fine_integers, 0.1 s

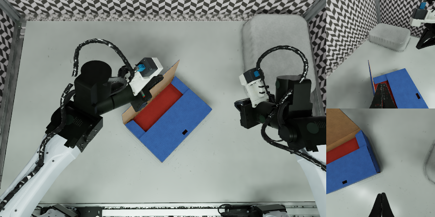R 335 -219 184, 44 36 -82, 39 -90 -19, 0. L 379 12 283, 48 -79 -39, -87 -50 -6, 0. Camera 155 7 851, 25 -1 -97, -1 -100 1
33517,-21899,18412,-27020,-4821,-7501,0,37856,1177,28300,19355,-11708,13286,0

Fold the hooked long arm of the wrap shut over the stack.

33517,-21899,18412,-27003,-4841,-7523,0,37899,1227,27984,19398,-11682,13267,0
